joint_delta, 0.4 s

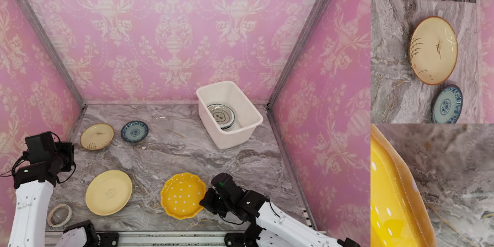R joints 45 46 25 -34 -14 73, 128 -120 80, 21 56 -80, -33 -73 -60, 6. L joints 17 54 54 -43 0 -73, 277 393 229, 69 22 -68, 71 -8 70, 29. Camera -109 -46 883, 62 0 -78, 0 -100 0

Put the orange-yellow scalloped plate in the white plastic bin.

R503494512548491499494 L500500500500500500501
